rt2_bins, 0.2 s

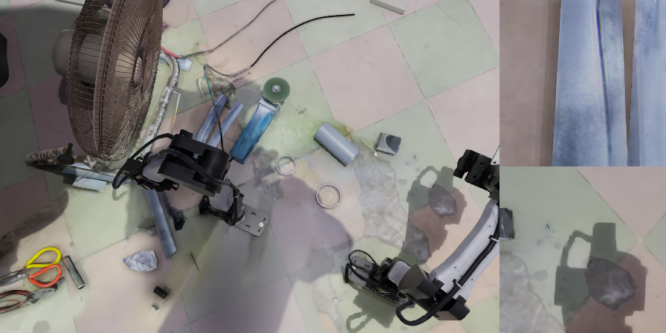R 279 -272 320, 50 1 -87, 2 -100 0, 92. L 102 422 16, 72 -6 -70, -1 -100 8, 33. Camera -189 85 1258, 26 12 -96, 42 -91 0

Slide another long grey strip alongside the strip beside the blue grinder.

0 128 128 128 128 128 128 0 128 128 128 129 128 128 183
